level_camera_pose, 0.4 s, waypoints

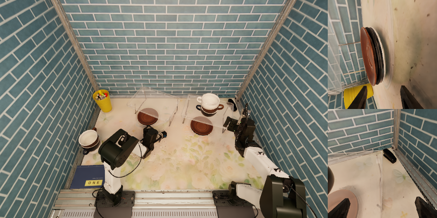R 430 700 506, 27 37 89, 94 8 -32, 96. L -98 849 535, -9 42 90, 4 91 -42, 48. Camera 892, 0 76 65, 100 0 0
R608675376527537589594508468096 L475712384491542590504591458048

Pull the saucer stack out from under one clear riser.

L475712387490540591505592460047
